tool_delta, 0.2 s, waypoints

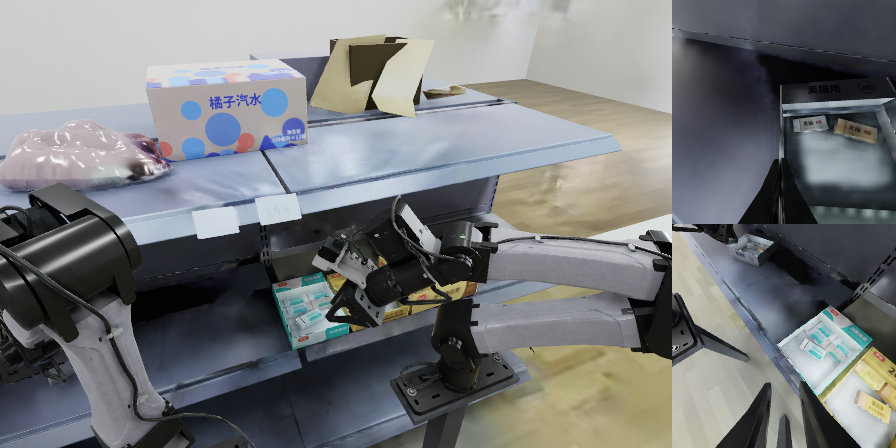R -1 466 482, -72 66 21, 28 0 96, 31. L -516 539 445, -58 69 44, 70 14 70, 3. Camera 583, 0 52 85, 100 0 0

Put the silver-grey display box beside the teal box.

R500500500500500500501 L508499490500500500497
